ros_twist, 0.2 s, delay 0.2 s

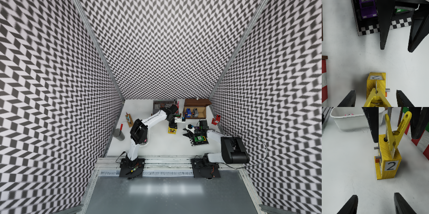R 241 -152 88, 19 88 -43, 98 -21 0, 45. L 287 -75 133, -7 -50 -87, -100 10 2, 52. Camera -112 59 896, 63 1 -77, 0 -100 -1

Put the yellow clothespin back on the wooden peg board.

right_twist: {linear: {x: -0.002, y: 0.001, z: 0.001}, angular: {x: 0.01, y: -0.01, z: 0.03}}
right_gripper: {position: 0.044}
left_twist: {linear: {x: -0.002, y: 0.000, z: 0.000}, angular: {x: 0.01, y: 0.01, z: 0.01}}
left_gripper: {position: 0.047}
